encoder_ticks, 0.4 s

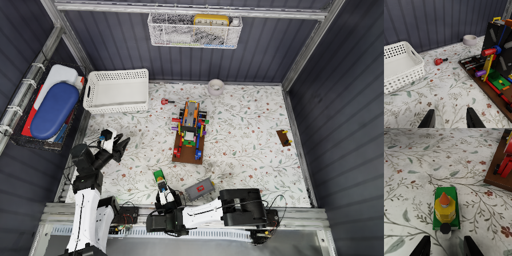R joints 95 111 58 -9 57 58, 99 94 58, 81 34 -49, 38 -92 -1, 36. L joints 17 39 23 -4 44 17, 274 261 203, 84 -49 -24, -51 -86 -1, 34. Camera -100 -15 981, 48 -1 -88, 2 -100 2
3133,3306,2706,1945,2698,2707,36,2238,2497,2307,1997,2553,2241,34

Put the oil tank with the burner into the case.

3111,3331,2700,2006,2672,2658,35,2238,2497,2307,1995,2553,2241,33
